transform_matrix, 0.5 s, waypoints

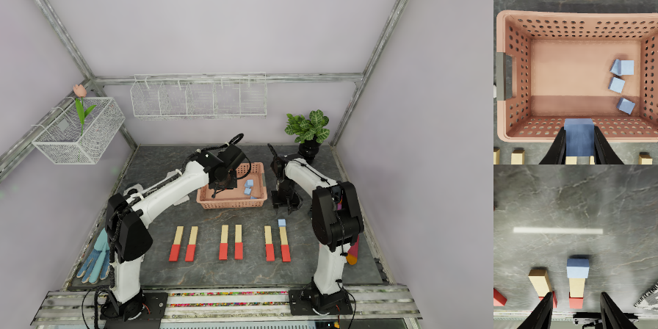R 295 -212 66, -26 2 -96, 0 -100 -1, 48. L 381 17 153, 42 0 -91, 3 -100 2, 26. Camera -50 -63 790, 64 -1 -77, -2 -100 0
right matrix: 0.965 -0.004 -0.263 0.295 0.000 -1.000 0.015 -0.212 -0.263 -0.015 -0.965 0.066; gripper: 0.048
left matrix: 0.907 0.032 0.421 0.381 0.036 -0.999 -0.001 0.017 0.420 0.016 -0.907 0.153; gripper: 0.026

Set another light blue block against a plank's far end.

right matrix: 0.993 0.042 -0.111 0.350 0.041 -0.999 -0.014 -0.184 -0.111 0.010 -0.994 0.131
left matrix: 0.917 -0.009 0.399 0.320 0.001 -1.000 -0.024 0.100 0.399 0.022 -0.917 0.169; gripper: 0.000
